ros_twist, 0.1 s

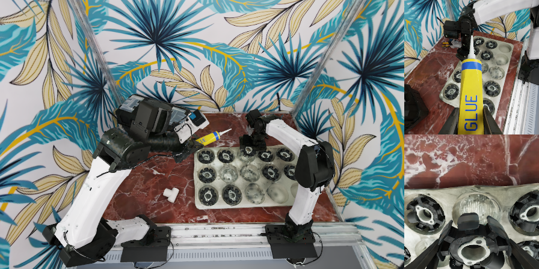R 378 -179 102, 13 6 -99, -2 -100 -6, 82. L 196 85 416, 38 -73 -57, -91 -42 -6, 28. Camera -123 87 862, 62 -2 -79, -2 -100 2

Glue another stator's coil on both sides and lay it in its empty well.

right_twist: {linear: {x: -0.096, y: 0.071, z: 0.113}, angular: {x: 0.69, y: -0.77, z: -0.22}}
right_gripper: {position: 0.066}
left_twist: {linear: {x: 0.000, y: 0.000, z: 0.000}, angular: {x: 0.00, y: 0.00, z: 0.00}}
left_gripper: {position: 0.025}
